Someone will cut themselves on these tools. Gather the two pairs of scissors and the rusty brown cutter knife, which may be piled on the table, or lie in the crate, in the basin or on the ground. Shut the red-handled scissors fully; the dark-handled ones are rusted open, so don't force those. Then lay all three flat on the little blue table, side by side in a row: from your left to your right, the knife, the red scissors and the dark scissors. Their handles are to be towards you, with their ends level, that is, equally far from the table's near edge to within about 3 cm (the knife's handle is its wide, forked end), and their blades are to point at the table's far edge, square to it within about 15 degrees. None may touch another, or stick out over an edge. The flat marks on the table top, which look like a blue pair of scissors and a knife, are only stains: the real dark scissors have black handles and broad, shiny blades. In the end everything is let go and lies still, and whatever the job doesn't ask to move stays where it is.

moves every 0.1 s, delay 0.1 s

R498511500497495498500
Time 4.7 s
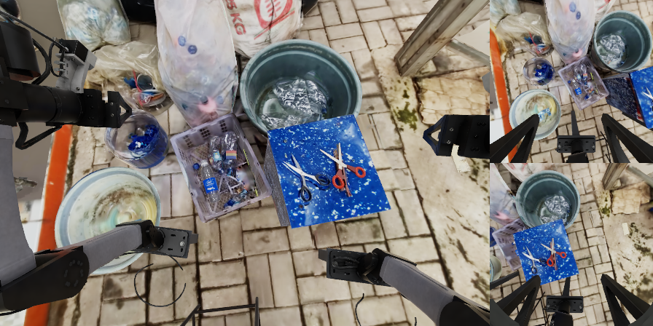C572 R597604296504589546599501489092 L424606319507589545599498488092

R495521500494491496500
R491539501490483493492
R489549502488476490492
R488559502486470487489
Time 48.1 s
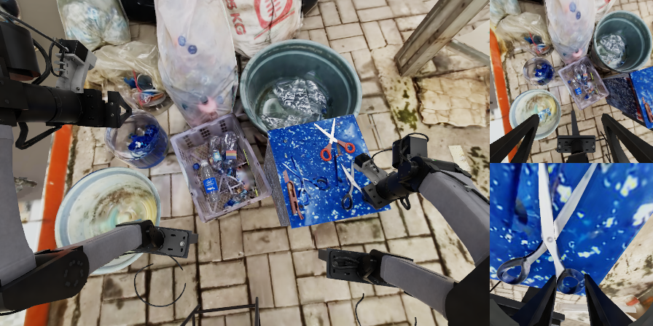C572 R590675278501600498589501545042 L424606319507589545599498488092

R498501502501500500522
R498500501501500501522
R498500501501501501519
R498500501
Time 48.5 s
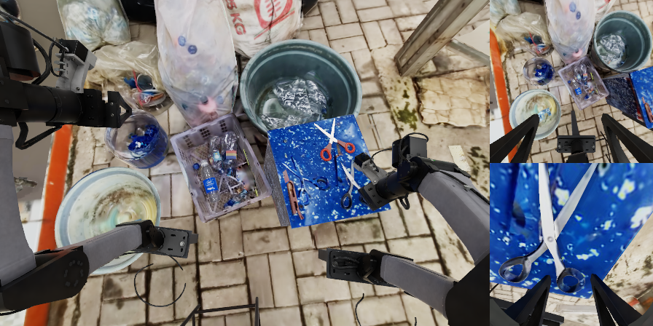C572 R590676278501600499589500545062 L424606319507589545599498488092

R498500501
R498499501
R498485501
R498471501
R494454507
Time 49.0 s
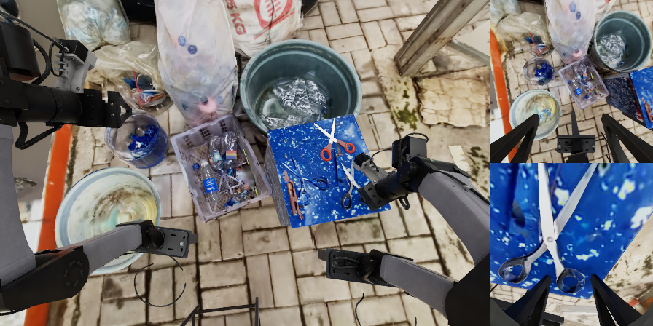C572 R590675278501600498589500545062 L424606319507589545599498488092

R491440515501502500500
R479453535500505501500
R467471548498508501500
R461490558495511502500
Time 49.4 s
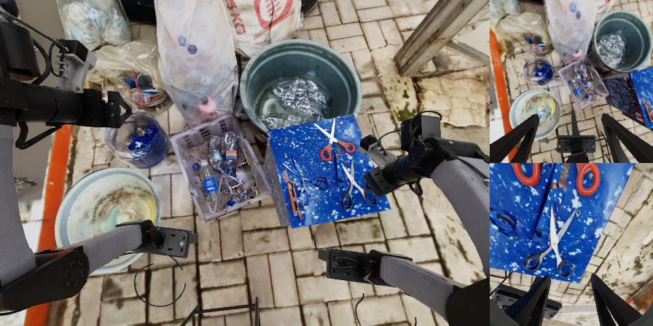C572 R587661289502600504589497546062 L424606319507589545599498488092

R461497562495513502500
R465495561497515501506
R467492558499514501506
R471494547498513501500
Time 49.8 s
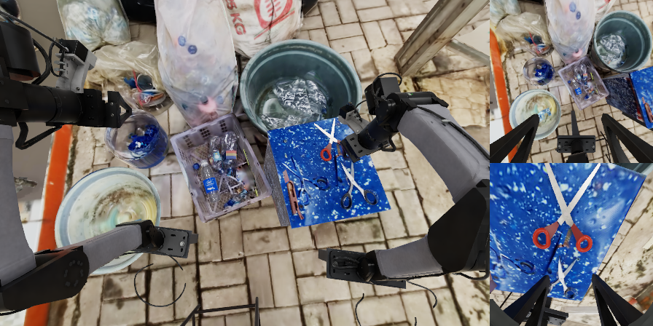C572 R576661311501600501592499539066 L424606319507589545599498488092

R474497538497511501500
R481506522496509501500
R485513512496507500500
R490515501496505500500
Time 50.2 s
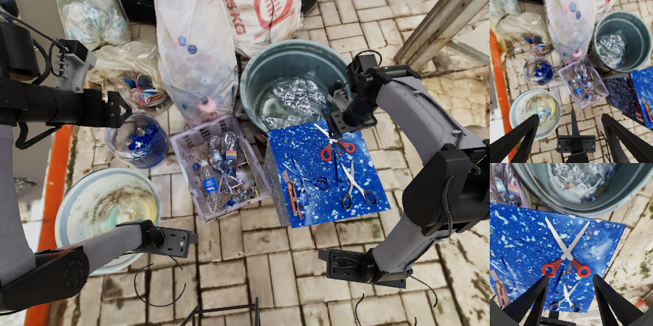C572 R569663326501600502595499532068 L424606319507589545599498488092

R492512501498504501500
R494506502
R494503502
R494503501
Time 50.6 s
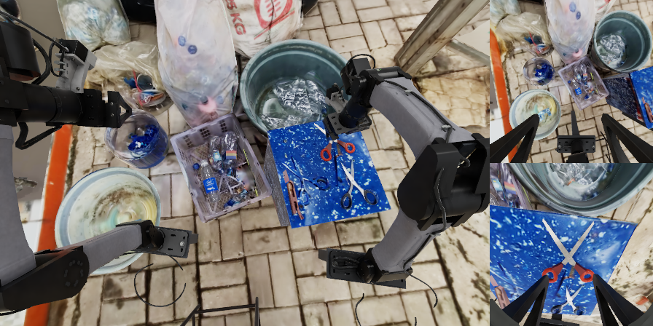C572 R569666326501600499596499530068 L424606319507589545599498488092

R494503500
R495503500
R494503500
R494503500
R494503500
R495503500
R495503500
R495503500
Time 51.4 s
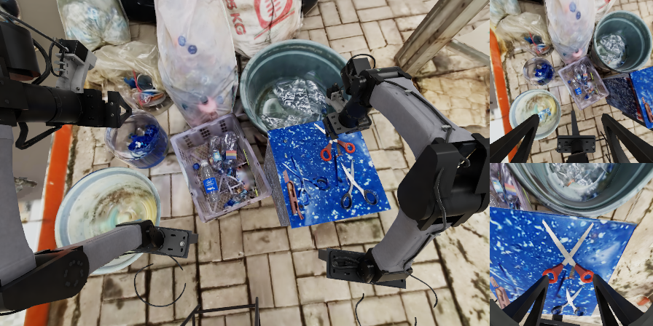C572 R568666326501600500596499529068 L424606319507589545599498488092

R495503500
R495503500
R496502500
R497501500
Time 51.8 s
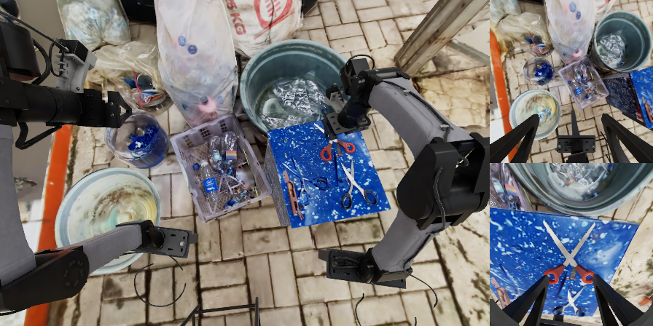C572 R568666326500600499596500528068 L424606319507589545599498488092

hold
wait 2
R500502500
R500505500
R500509499
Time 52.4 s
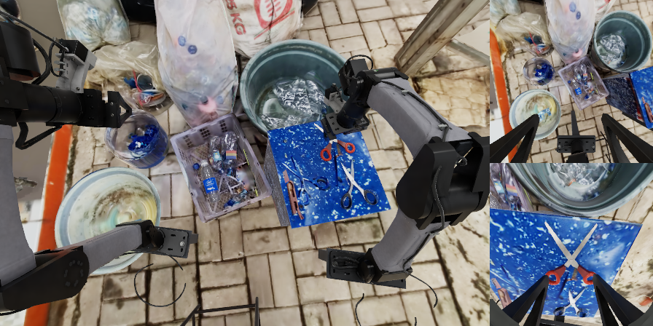C572 R567667326500600499596500528068 L424606319507589545599498488092

R500510499
R500510499
R500510500
R500510499
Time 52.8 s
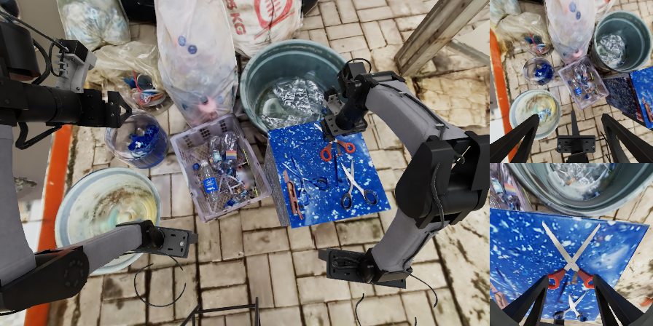C572 R567669326500600499596500528068 L424606319507589545599498488092

R500510500
R500510500
R500511500
R500511500
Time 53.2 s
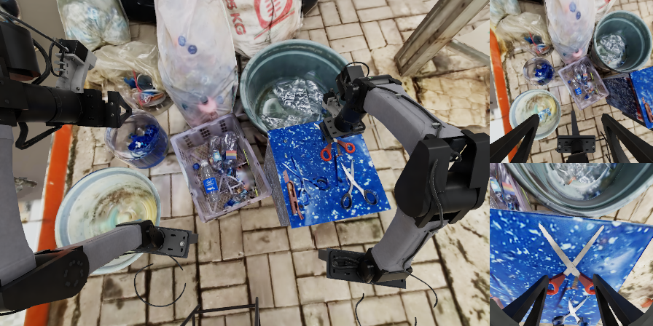C572 R567672325500600499596500528068 L424606319507589545599498488092

R500511500
R500510500
R500510500
R500510500
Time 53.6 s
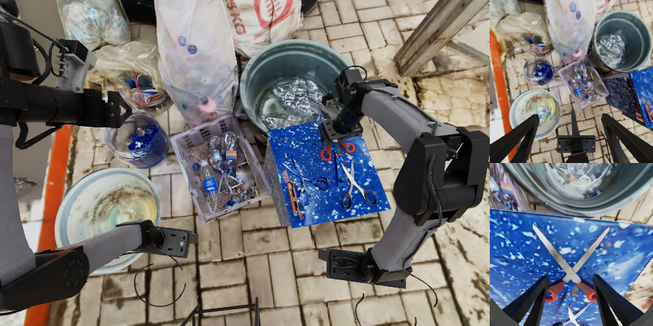C572 R567675325500600499596500528068 L424606319507589545599498488092

R500510500
R500500500
R500500500
R500499500
hold
R500499502
R500499502
R500499502501500500460
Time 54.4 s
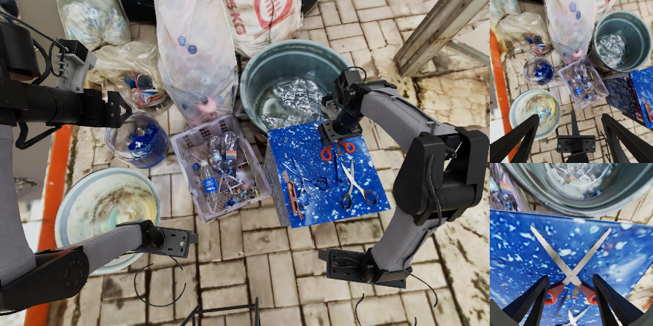C572 R567676325500600499596500528068 L424606319507589545599498488092

R500499502501500500460
R500499502501500500460
R500499501500500500472
R501499500500500500481
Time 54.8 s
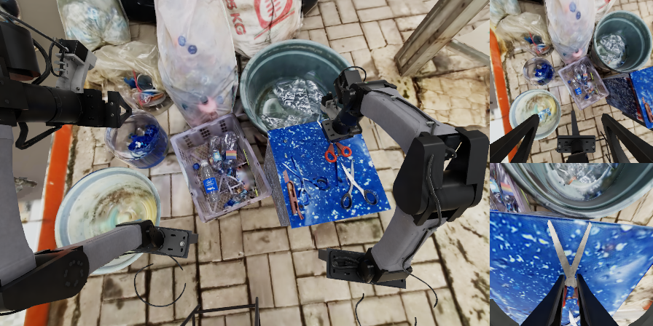C572 R567676326500600500596501528016 L424606319507589545599498488092

R502499501500500499489
R502499501500500499489
R502499500500500499489
R502476501
R502453501
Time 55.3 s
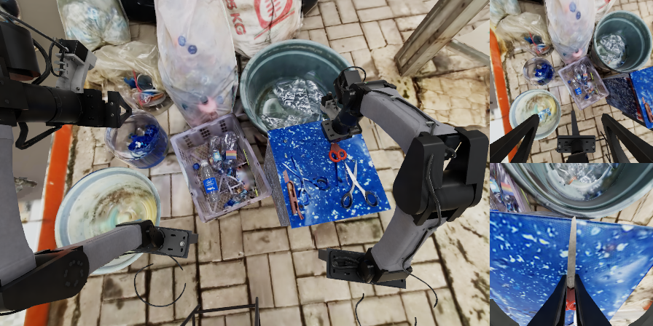C572 R567676326499600499596501528013 L424606319507589545599498488092

R502455501
R502465498
R503479490
R503482490
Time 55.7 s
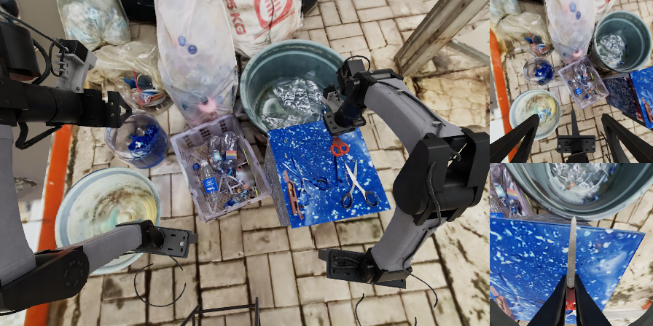C572 R566669328499600500596501528013 L424606319507589545599498488092

R502481494
R502481495
R502481496
R502481497
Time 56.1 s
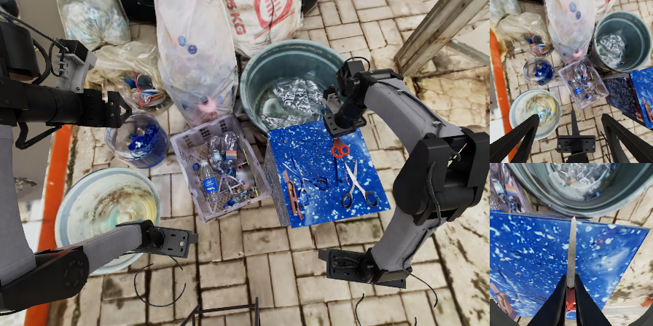C572 R567669327500600498596501527013 L424606319507589545599498488092

R502481497
R502482497
R502482497
R502482497
R502481497
R502482497
R502482498
R502482500
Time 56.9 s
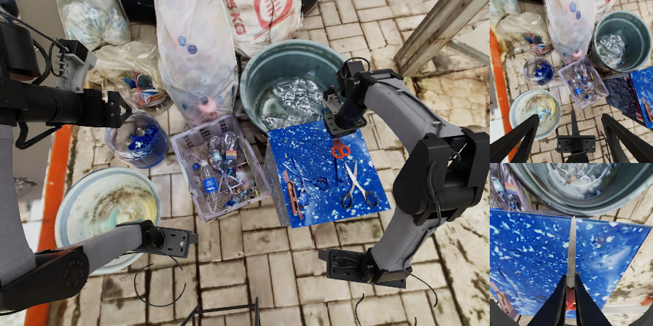C572 R567669326500600497596501527012 L424606319507589545599498488092

R501482500503500500490
R501482500503500500490
R501482500503500500490
R502482500503500500490
R502482500503500500490
R501484500
R501488500
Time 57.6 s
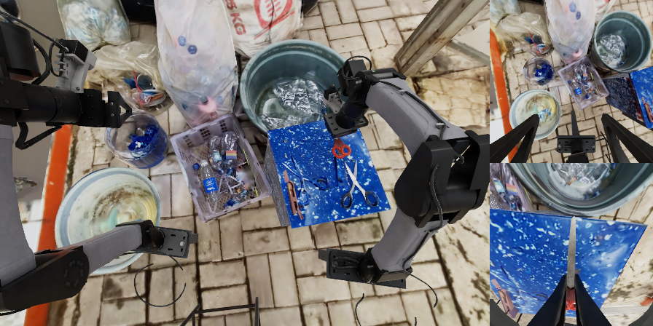C572 R567667326500600498596501527012 L424606319507589545599498488092

R501490500
R501490501
R500480498
R499469495502501499490
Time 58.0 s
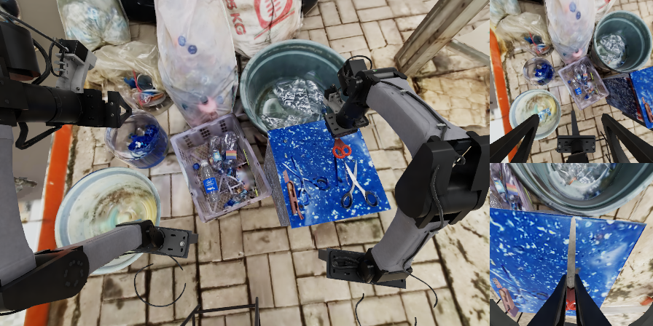C572 R567667325500600498596501527012 L424606319507589545599498488092

R490470476502502499490
R483476456502503499490
R476488435500504499490
R474498428499505499490
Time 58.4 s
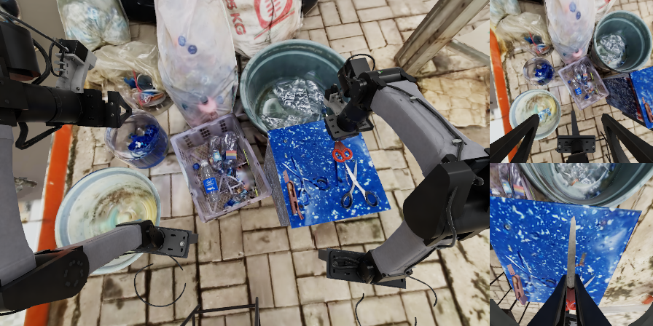C572 R563659317499600500596501527012 L424606319507589545599498488092

R476504437501507499490
R477506446503508499490
R481514459504508499490
R484521468504507500490
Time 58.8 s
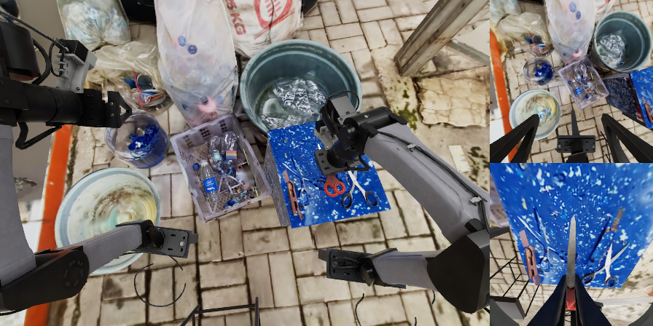C572 R554658293500600497597500525012 L424606319507589545599498488092

R490529482503507499490
R494533492504506500490
R496531502505505500490
R498528506505503500490
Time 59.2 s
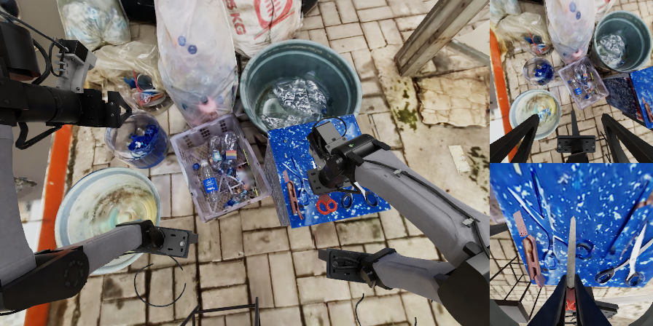C572 R550666283501600496598500521012 L424606319507589545599498488092

R498523510505502500490
R499522509504501500490
R500520507
R501519504
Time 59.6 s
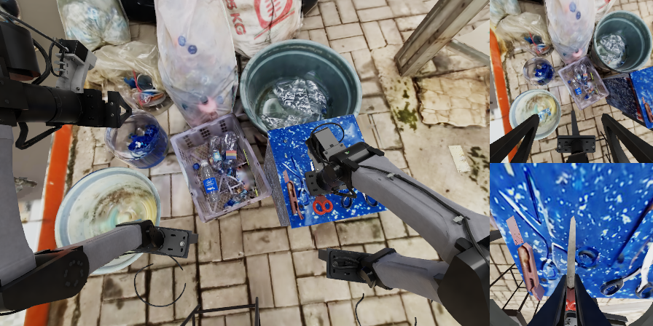C572 R549670284499600500598501519012 L424606319507589545599498488092

R502516503
R503514502
R503512501
R503512501
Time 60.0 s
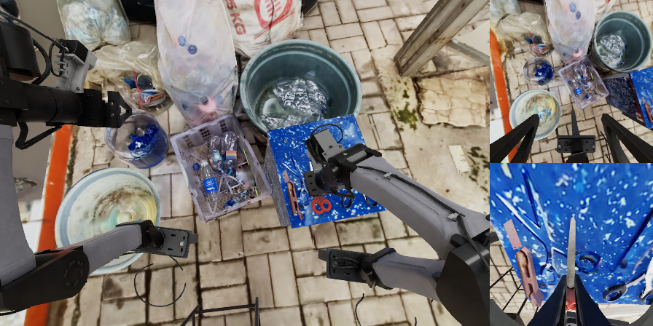C572 R549672285499600501598501519012 L424606319507589545599498488092

R503512500499500497529
R503512500499500497529
R504511500499500497522
R504511500
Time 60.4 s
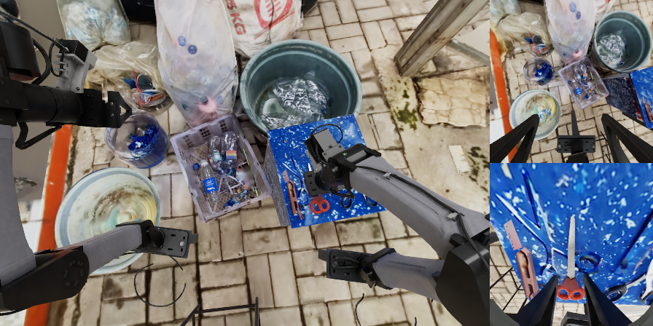C572 R549672285499600501598501519040 L424606319507589545599498488092

R504511500
R504511500
R504511500
R503497500
R503482500
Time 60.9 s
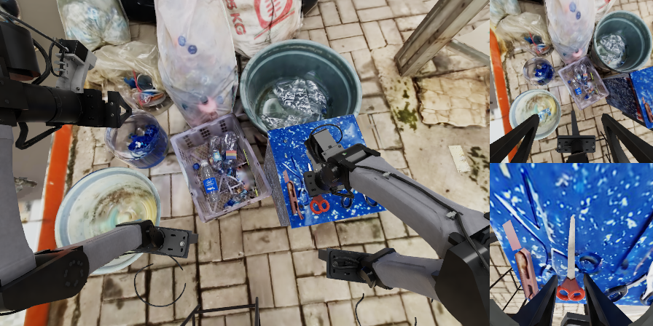C572 R549673285499600501598501519040 L424606319507589545599498488092

R507462501
R510446502
R530440504501500498508
R550442503500499498508
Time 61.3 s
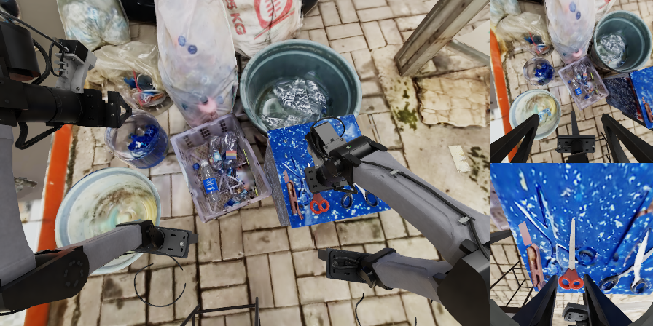C572 R549664287499600501598501518042 L424606319507589545599498488092

R568449501497499497512
R570453499496495497508
R568455499497492497511
R566454499497491498507
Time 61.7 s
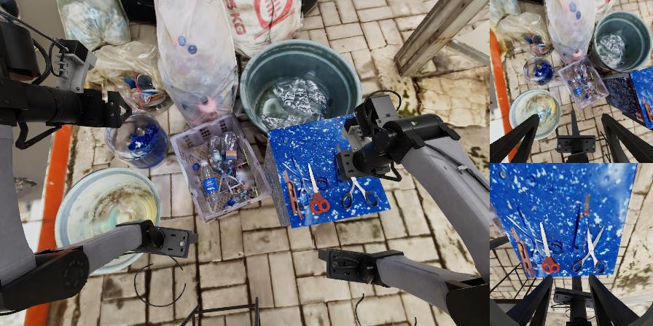C572 R569649291499600502599501511057 L424606319507589545599498488092

R558459498497490498509
R551464497496490498506
R538477494494490499506
R530483494494491499500
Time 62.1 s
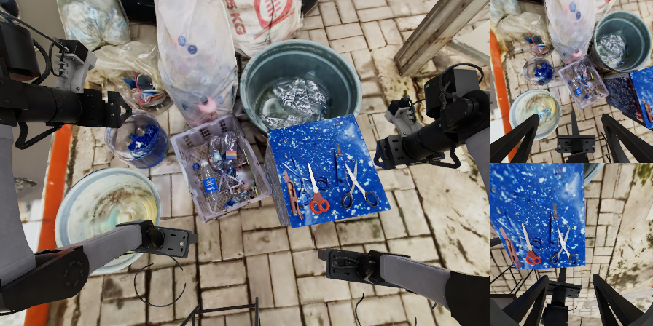C572 R588636295500600505599499512068 L424606319507589545599498488092

R517490492495492500500
R508493493496493500500
R503496493497494500500
R503496495497496500500
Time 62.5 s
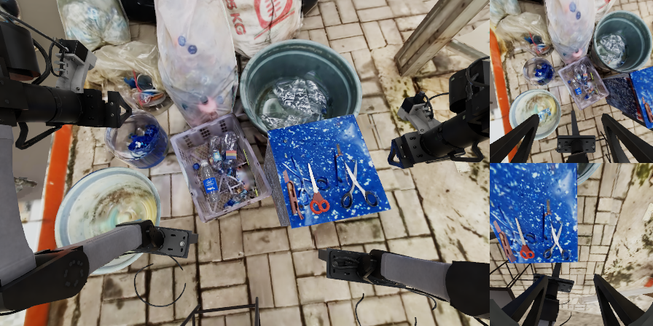C572 R593633294500600502599500516070 L424606319507589545599498488092

R503496497498497500500
R503497498498497500500
R503497498
R503497498
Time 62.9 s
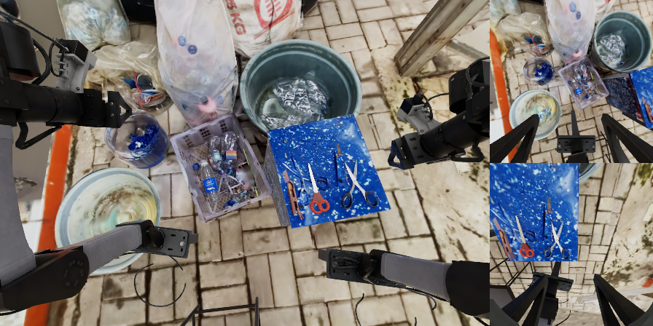C572 R593633293500600502598500517070 L424606319507589545599498488092

R503496498
R503496498
R503497498
R502498497
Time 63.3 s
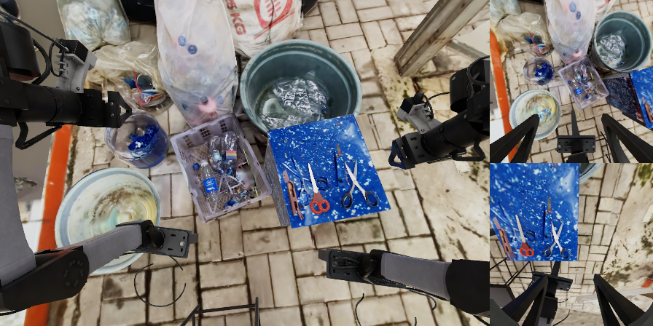C572 R593633294500600501598500518070 L424606319507589545599498488092

R502498498
R502498498
R502498498
R502498498
R502498498
R502499499
R502499499
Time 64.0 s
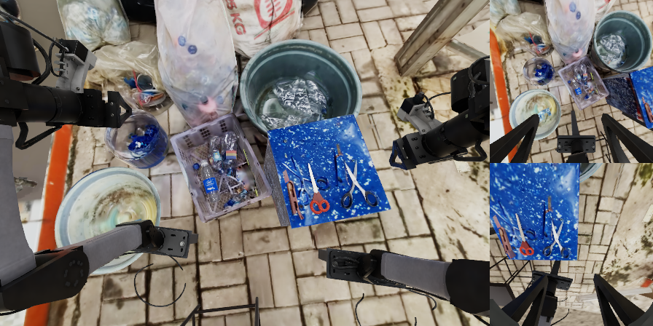C572 R593632293500600501598500519070 L424606319507589545599498488092

hold
hold
hold
hold
